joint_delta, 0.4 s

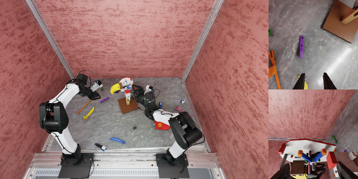R joints 28 93 44 47 -6 85, 413 -57 238, 82 57 -5, 2 -11 -99, 74. L joints 0 106 88 -53 24 38, 414 228 146, 27 -42 -87, -70 -71 13, 29. Camera -124 -60 889, 64 0 -77, 0 -100 0

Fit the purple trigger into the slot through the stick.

R500500500500500499501 L524565484567448566499
